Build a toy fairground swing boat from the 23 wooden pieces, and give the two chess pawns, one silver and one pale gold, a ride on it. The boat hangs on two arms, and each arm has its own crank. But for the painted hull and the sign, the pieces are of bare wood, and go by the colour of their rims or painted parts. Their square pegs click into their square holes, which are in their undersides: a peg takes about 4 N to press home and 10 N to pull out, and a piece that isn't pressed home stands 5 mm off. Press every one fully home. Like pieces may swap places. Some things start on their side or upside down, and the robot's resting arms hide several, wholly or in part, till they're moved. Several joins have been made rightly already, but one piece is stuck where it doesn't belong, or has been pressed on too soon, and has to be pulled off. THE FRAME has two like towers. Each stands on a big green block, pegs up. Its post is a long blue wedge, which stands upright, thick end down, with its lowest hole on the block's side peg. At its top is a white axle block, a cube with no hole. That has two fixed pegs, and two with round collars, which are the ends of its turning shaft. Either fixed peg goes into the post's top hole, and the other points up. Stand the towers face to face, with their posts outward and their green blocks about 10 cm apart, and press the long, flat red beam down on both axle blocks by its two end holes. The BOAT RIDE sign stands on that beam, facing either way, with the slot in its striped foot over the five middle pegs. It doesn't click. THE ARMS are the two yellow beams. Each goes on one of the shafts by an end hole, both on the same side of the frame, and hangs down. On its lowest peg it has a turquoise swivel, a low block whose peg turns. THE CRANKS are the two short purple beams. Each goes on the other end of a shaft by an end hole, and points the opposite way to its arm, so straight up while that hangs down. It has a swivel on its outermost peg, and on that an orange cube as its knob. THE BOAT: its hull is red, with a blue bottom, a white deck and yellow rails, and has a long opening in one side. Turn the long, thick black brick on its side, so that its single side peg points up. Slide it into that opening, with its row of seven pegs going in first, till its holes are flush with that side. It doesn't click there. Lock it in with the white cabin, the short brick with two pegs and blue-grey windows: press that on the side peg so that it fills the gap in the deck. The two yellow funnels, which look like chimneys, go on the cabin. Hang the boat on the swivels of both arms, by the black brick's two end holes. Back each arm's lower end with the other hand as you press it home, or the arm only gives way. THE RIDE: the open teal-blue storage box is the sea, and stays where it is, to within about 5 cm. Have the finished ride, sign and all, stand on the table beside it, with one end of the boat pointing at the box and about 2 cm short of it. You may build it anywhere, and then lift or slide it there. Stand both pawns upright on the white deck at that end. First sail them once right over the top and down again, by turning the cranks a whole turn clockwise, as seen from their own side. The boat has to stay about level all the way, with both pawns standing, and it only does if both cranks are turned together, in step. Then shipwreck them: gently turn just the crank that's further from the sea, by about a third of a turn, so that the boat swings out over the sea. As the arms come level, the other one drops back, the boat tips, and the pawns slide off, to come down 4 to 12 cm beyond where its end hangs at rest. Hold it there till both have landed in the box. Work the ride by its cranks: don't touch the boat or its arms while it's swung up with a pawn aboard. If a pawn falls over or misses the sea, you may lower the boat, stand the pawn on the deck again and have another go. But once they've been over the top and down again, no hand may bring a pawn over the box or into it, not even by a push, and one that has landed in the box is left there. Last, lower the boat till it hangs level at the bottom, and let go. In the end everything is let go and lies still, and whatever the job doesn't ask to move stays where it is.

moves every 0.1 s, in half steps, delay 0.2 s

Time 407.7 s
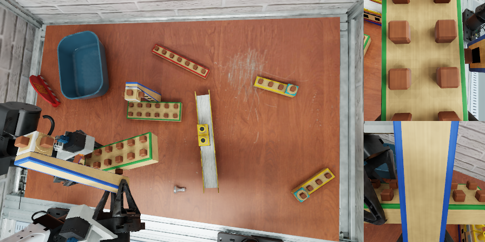C579 R449607229482534592595482526031 L434619238570570485517464408064

L502498496
L503498492498502498490
L503496490
L505496488496502498490
L505496488496502498490
L505494488494502498490
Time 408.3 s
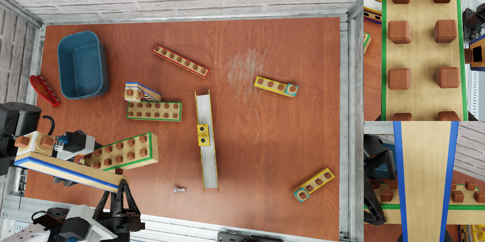C579 R449607229482534592595482526031 L434619238570570486517464408064

L503494488494502498490
L505494488494504496490
L505494488494504496490
L505492488494504496490
L507492488496504496490
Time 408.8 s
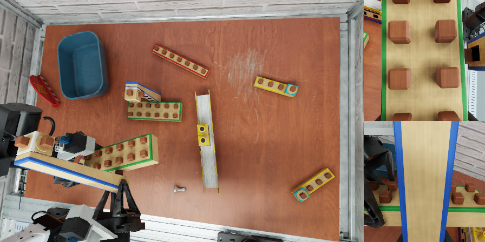C579 R449607229482534592595482526031 L434619237570570485517463409064

L507492490496504494490
L507492492498504494490
L507492492498504494490
L507492492498504494490
L508492493498502494490
L508492493498504494490
L508492493498502494490
L508492493498502494490
L506492494498502494490
L506492494498502494490
L506492494498502496490
L506492494
L506492494498502496490
L506492494498502496490
L506492494498502496490
L506494494
L504494496
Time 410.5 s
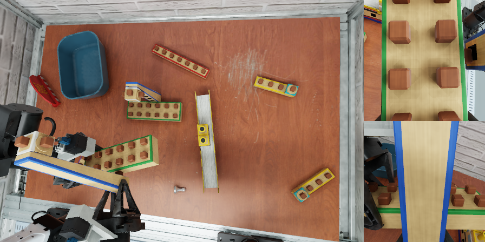C579 R449607229482534592595482526031 L434619236570570483517462409064

L504494498
L504494498
L504494498
L504494498
L504494498
L504494498
L504494498
L502496502502500498490
L501498508
L501498512506500500490
L499500514508500499490
L499500516508498499490
L499500518510498499490
L497500518508498501490
L497502516508498501490
L497502514508498501490
L495502514508498501490
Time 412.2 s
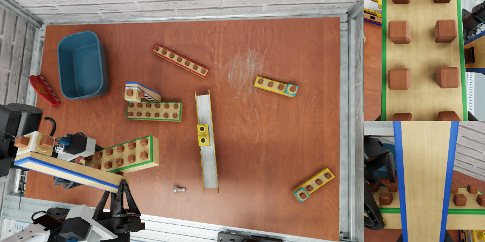C579 R449607229481534592595482526031 L435619237570569483516462409064

L495502514506498502490
L495502514506498504490
L495502514506498504490
L495502514506498504490
L495502514506498504490
L495504514506498504490
L495504514506498504490
L495504512506498504490
L497504512506498504490
L497504512506500504490
L495504512506498504490
L495504512506498504490
L495506510504498504490
L495506510504498504490
L495506510504498504490
L495506510504500504490
L497506510506500504490
L497506508504500504490
L497506508
L495506508
L497506508
L496502506
L498498502504498502490
L498498502
hold
L496500502
L496502500
L496502500
L498502500
